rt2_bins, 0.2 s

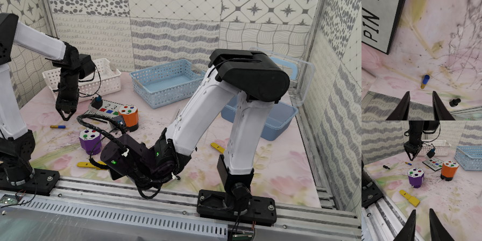R 48 22 123, 70 64 -32, 67 -74 0, 22. L 274 302 58, 4 32 -95, -95 -30 -14, 35. Camera -486 -237 638, 80 13 -59, 16 -99 0

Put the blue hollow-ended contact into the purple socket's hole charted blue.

0 128 128 128 128 128 128 194 126 132 127 128 133 123 157
